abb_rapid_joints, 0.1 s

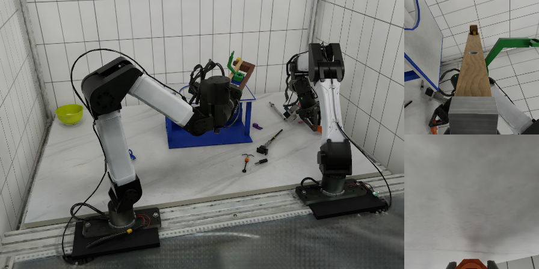R joints -12 133 105 -82 20 -43, 344 -435 29, -39 -27 -88, 57 -82 0, 22. L joints -75 84 42 43 -46 -74, 220 -56 263, 87 -49 0, -13 -22 97, 24. Camera -759 259 685, 85 -19 -49, -22 -98 0
T_ROB_R: MoveAbsJ [-11.6,133.0,105.1,-82.4,20.1,-42.9], vmax, fine, tool0;
T_ROB_R: g_MoveTo 22.4;
T_ROB_L: MoveAbsJ [-74.6,83.6,41.7,42.7,-45.8,-74.2], vmax, fine, tool0;
T_ROB_L: g_MoveTo 23.9;

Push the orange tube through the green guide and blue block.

T_ROB_R: MoveAbsJ [-11.1,129.5,108.2,-87.4,17.9,-43.3], vmax, fine, tool0;
T_ROB_R: g_MoveTo 0.0;
T_ROB_L: g_MoveTo 0.0;
